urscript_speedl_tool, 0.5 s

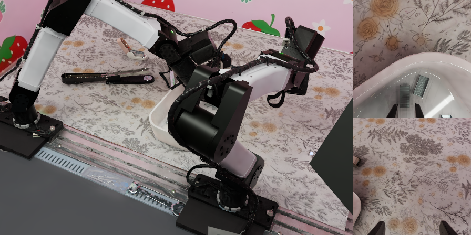R 255 625 799, 16 65 75, 98 1 -22, 58. L 76 754 886, 45 87 20, 40 0 -91, 18. Camera 795, -1 69 73, 100 2 0

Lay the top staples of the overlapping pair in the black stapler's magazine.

speedl(in_tool([0.000, 0.000, 0.000, 0.00, 0.00, 0.00]), a=5) # right
rq_move(101) # right
speedl(in_tool([0.000, -0.001, 0.000, -0.01, 0.01, -0.01]), a=5) # left
rq_move(204) # left
